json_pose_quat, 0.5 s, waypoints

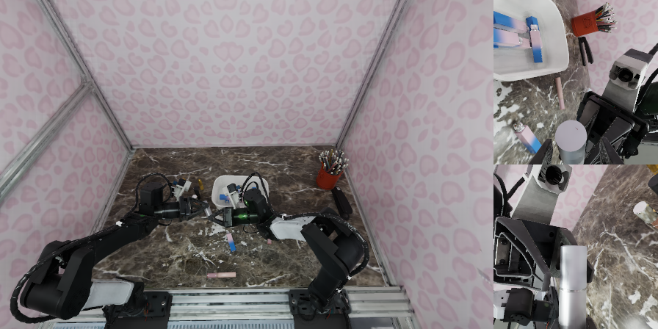R 247 58 148, 8 96 -27, 47 -27 -84, 20. L 279 93 165, 25 -93 -29, -17 -33 93, 40. Camera -115 -56 885, 64 -1 -77, -1 -100 1
{"right": {"position": [0.247, 0.058, 0.148], "rotation": [0.578, -0.778, -0.168, -0.178], "gripper": 0.020}, "left": {"position": [0.279, 0.093, 0.165], "rotation": [0.578, 0.802, 0.003, 0.152], "gripper": 0.040}}

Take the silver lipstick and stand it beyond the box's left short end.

{"right": {"gripper": 0.000}, "left": {"position": [0.285, 0.093, 0.165], "rotation": [0.572, 0.803, 0.011, 0.166], "gripper": 0.039}}
